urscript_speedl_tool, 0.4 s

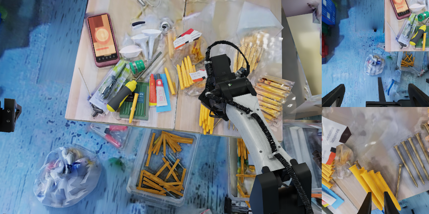R 161 908 305, 2 97 22, 77 13 -63, 18. L -364 679 219, 5 89 44, 99 0 -11, 94. Camera 975, 0 95 31, 100 0 0

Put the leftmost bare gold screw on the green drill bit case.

speedl(in_tool([0.001, 0.020, 0.031, 0.00, -0.04, -0.01]), a=5) # right
rq_move(210) # right
speedl(in_tool([0.000, 0.000, 0.000, 0.00, 0.00, 0.00]), a=5) # left
rq_move(0) # left
